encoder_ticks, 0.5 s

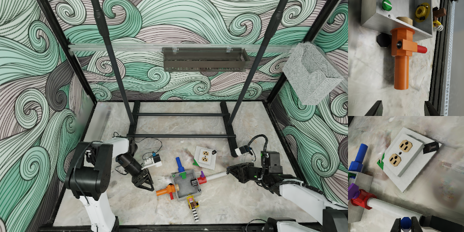R joints 1 72 22 -7 -40 -6, 256 -196 72, 44 64 -63, 43 -76 -48, 9. L joints -6 109 57 -69 43 67, 192 166 57, -46 -64 -62, -68 -20 70, 45. Camera -52 74 844, 63 -1 -78, -1 -100 1
2057,2863,2293,1964,1593,1976,9,1980,3293,2700,1261,2536,2813,45

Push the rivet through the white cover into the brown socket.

2114,3047,2360,2203,1487,1794,0,1980,3293,2700,1261,2536,2813,45
